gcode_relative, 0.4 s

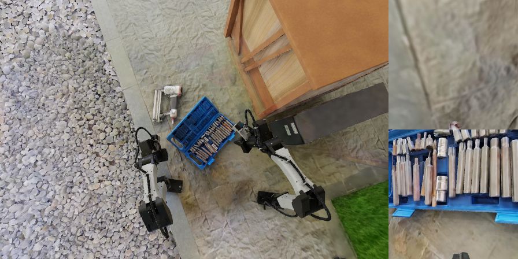R 275 -39 132, -4 62 -79, 74 -51 -44, 0. L 172 339 26, 25 -21 -95, 28 -92 27, 12. Camera 164 163 1192, 14 2 -99, 13 -99 0

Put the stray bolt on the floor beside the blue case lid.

T2 G91 G1 X0.0 Y-0.2 Z-4.5 A0.0 B0.2 C0.1 S8.2
